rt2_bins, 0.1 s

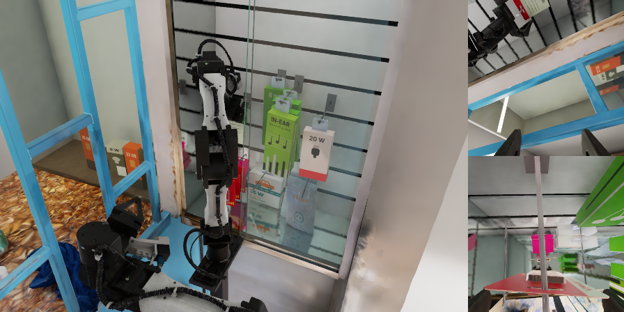R 77 -437 340, -6 -63 -77, -100 7 2, 93. L 122 9 299, 24 -97 3, 44 8 -90, 53. Camera -343 515 847, 33 -78 -53, -92 -39 0

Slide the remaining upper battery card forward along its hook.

0 128 127 128 129 128 128 0 128 128 128 128 128 128 109
